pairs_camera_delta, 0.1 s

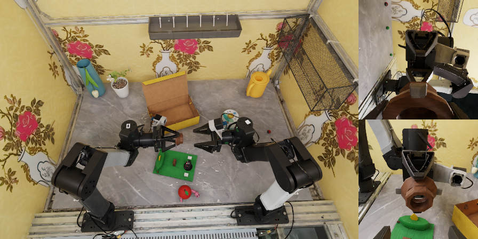R 70 74 823, -100 4 1, -3 -82 57, 59. L -12 77 822, 100 -3 2, 0 -58 -82, 60. Camera 919, -2 -55 -84

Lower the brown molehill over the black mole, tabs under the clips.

R: grip=-1 | L: position x=+0 y=-1 z=+0 rotation rx=+1.0 ry=+0.1 rz=-0.7 grip=-10
